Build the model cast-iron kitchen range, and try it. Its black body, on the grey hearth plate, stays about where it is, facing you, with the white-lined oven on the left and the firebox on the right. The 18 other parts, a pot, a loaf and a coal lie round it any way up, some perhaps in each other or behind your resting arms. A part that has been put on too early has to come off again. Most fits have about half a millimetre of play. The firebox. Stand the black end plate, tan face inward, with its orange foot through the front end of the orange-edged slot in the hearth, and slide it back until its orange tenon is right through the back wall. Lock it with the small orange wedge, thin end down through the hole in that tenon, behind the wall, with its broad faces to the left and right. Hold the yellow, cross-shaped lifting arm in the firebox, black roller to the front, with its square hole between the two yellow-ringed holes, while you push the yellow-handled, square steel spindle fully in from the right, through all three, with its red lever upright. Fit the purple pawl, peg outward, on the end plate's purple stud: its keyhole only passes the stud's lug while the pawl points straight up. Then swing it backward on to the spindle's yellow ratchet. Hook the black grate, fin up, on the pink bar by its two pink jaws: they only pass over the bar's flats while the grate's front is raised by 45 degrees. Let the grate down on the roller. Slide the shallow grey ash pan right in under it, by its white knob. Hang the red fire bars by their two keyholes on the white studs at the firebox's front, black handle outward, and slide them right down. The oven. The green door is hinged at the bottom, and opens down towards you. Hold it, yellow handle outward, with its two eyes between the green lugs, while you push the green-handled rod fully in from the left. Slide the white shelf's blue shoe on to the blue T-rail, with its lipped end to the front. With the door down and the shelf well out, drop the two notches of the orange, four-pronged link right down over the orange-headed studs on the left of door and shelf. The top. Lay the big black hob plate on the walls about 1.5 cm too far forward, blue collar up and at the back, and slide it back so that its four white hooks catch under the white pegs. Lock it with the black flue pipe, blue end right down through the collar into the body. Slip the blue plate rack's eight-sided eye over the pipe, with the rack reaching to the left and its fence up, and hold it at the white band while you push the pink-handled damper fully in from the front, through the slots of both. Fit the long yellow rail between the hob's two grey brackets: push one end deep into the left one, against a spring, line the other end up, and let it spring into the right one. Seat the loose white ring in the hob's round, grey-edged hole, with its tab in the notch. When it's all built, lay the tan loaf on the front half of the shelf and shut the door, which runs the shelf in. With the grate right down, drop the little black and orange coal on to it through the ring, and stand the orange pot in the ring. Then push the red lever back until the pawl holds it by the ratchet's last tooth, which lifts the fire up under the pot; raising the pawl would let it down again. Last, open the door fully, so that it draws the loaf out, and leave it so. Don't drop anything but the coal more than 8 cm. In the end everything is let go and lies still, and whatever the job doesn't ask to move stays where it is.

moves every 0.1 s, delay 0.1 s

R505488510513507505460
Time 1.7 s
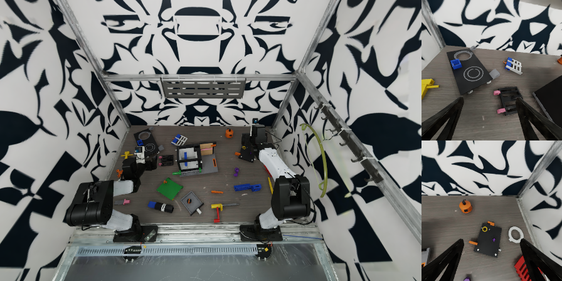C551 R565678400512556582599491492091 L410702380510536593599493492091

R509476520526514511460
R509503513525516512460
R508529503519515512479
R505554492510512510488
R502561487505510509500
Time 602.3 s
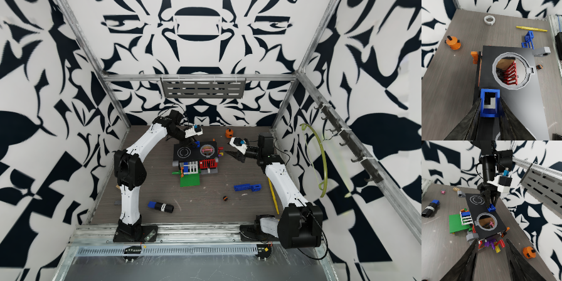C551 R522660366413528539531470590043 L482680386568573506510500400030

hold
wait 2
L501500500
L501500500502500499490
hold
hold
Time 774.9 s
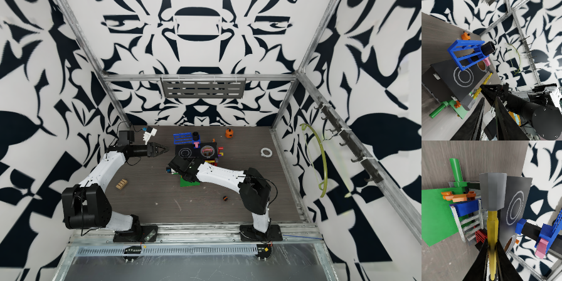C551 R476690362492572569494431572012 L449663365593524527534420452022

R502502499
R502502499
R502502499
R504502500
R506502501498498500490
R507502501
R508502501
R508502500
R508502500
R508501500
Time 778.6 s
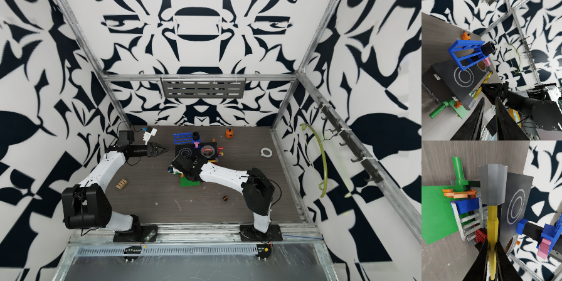C551 R478690362489573567493432573012 L449663365593524527534420452022

R503501500
R500500499500501498490
R498500498
R497500497500501497490
R497500497500501497490
R497500498500501497490
R497501498500501497490
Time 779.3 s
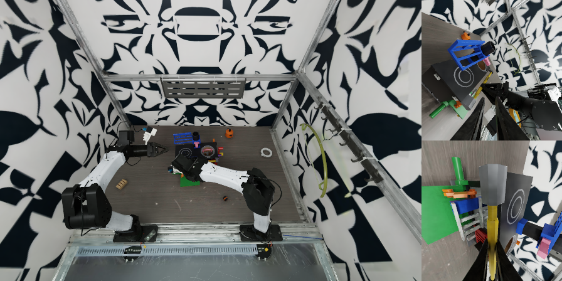C551 R478690362489573567493432573012 L449663365593524527534420452022

R497501498501501497490
R497501498
R497501498501501497490
R497501498501501497490
R497501498
R497500498501501497490
R497500498501502497490
R497500498501502496490
R497500498501502497490
R497500498501501497490
R494500498
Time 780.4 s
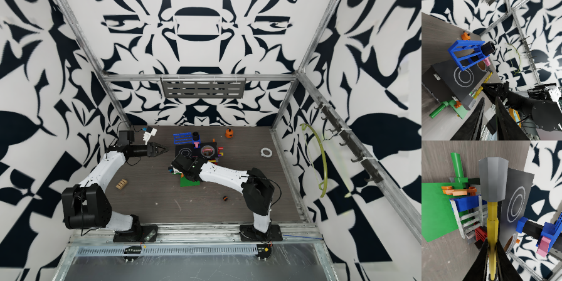C551 R479690362491573567492432573012 L449663365593524527534420452022

R494501498
R494501498
R494501498
R494501498
R496501499
R498501500501501499490
R499501500
R499501500
hold
hold
hold
hold
R500501500
R501501500
R502501501
R503501501
R502501501
R502501501
R502501500
R502501501
R502501501
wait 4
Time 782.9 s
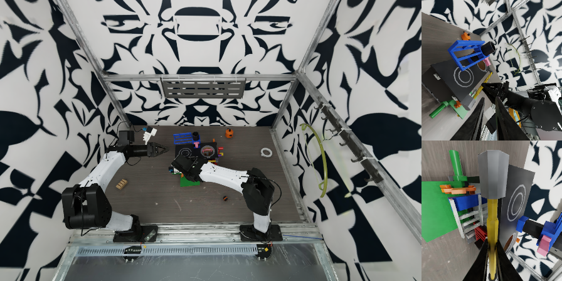C551 R479690362492573568493431572012 L449663365593524527534420452022

R501500500500500500514
R501501500499500500514
R501501500499500500512
R497496502
R496496503
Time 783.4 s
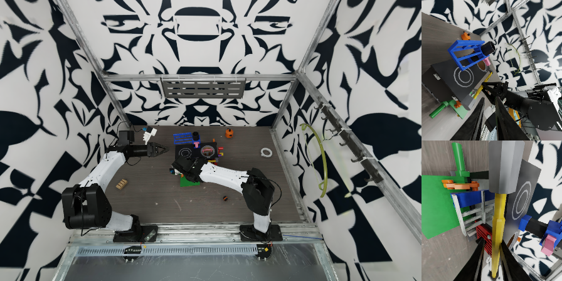C551 R481691361494574567491432573025 L449663365593524527534420452022

R496496503
R496496502
R496496502
R497497502
R497497501
R496497501
R496497501
R497497501
R498498501
R499498501
R499498502
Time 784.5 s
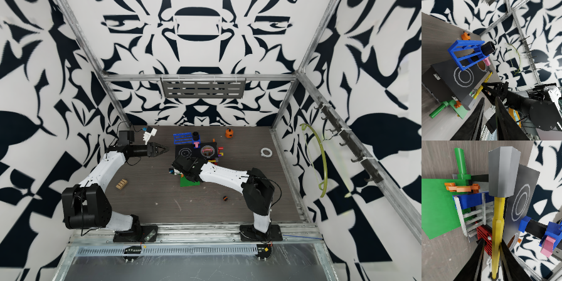C551 R480691361493574566491433574025 L449663365593524527534420452022

R499498502
R499498502
hold
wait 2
R510497487498502496511
R520494472495503492511
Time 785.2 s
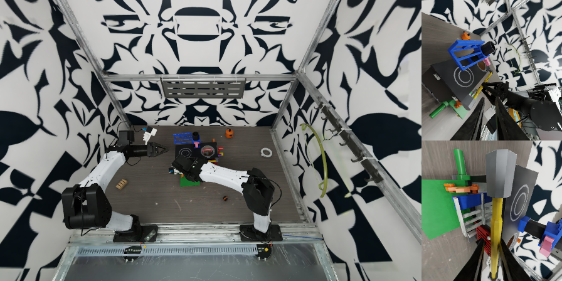C551 R480691361492574567491433574027 L449663365593524527534420452022

R524485469490503494506
R523476469486501498500
R532474488483506503500
R541479505482512506500
R550489517481517506500
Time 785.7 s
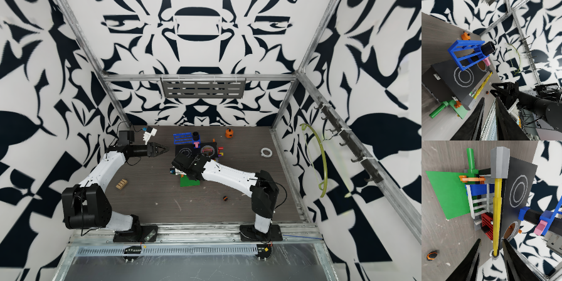C551 R485683355495581559494441580035 L449663365593524527534420452022

R552497518480519506500
R548501514480518508500
R544503513481519509500
R541506512482519510500
R538510511482520511500
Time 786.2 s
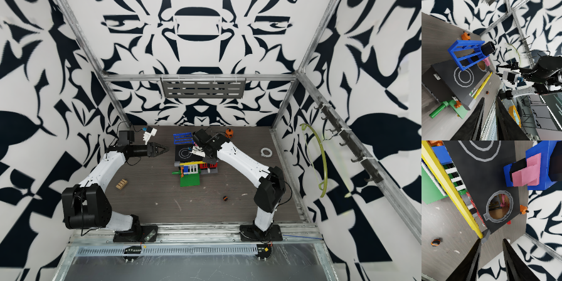C551 R506677368500589545524456586035 L449663365593524527534420452022

R537516510481522513500
R537520510479525515500
R545523517480532517500
R552523523482537518500
R559527526484542518500
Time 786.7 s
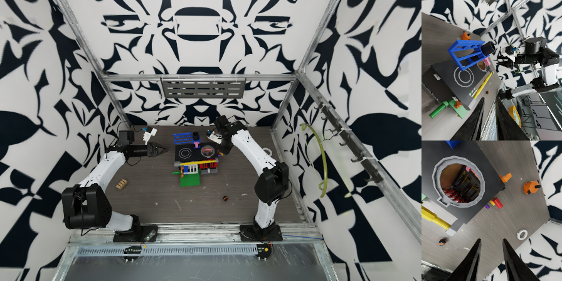C551 R526679379497595532561476576035 L449663365593524527534420452022

R561529526486544518500
R561533523488546518500
R560535522490547517500
R560537520492548515500
R560537520494549513500
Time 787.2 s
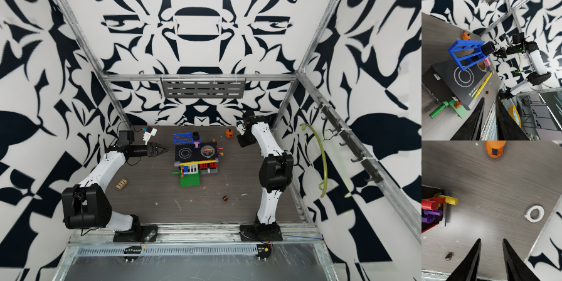C551 R556689390497597523596497527035 L449663365593524527534420452022

R560537517496550510500
R560537515497551508500
R556536510498549505500
R555535507498548503500
R547530503499542501500
